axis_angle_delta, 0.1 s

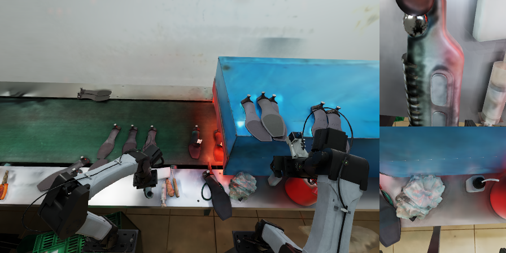R 187 -356 314, 47 -1 -88, -3 -100 0, 92. L 210 179 74, 0 0 -100, 14 -99 1, 37. Camera -109 2 856, 67 -1 -75, 0 -100 2

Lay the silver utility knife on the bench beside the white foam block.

right rotation: -0.27 -0.96 0.13 0.1
left position: -0.6 3.5 -3.4; rotation: 0.12 0.19 -0.98 8.7; gripper: 2.6
